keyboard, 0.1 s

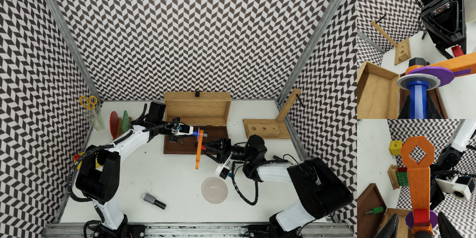R 104 682 396, -99 0 16, 0 -100 2, 52. L 47 675 472, 92 38 5, -15 50 -85, 19. Camera 879, -1 77 63, 100 2 0

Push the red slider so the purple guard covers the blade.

L> x19
